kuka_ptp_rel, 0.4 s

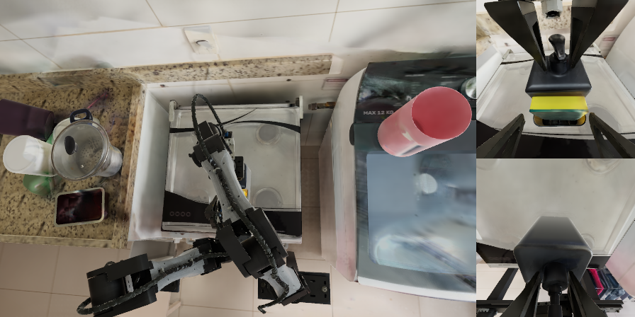R joints 29 117 93 -69 -2 27, 324 -42 76, -7 0 -100, 4 -100 0, 40. L joints -70 108 37 16 -57 -46, 248 -35 38, 90 0 -44, -3 -100 -5, 93. Camera 172 -212 937, 23 17 -96, 3 -99 -16

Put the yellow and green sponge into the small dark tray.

R: PTP_REL {A1 -0.09, A2 0.00, A3 0.01, A4 0.27, A5 0.12, A6 -0.09}
R: GRIP(0.0)
L: PTP_REL {A1 -0.06, A2 0.19, A3 0.14, A4 -0.01, A5 -0.30, A6 -0.03}
L: GRIP(93.2)
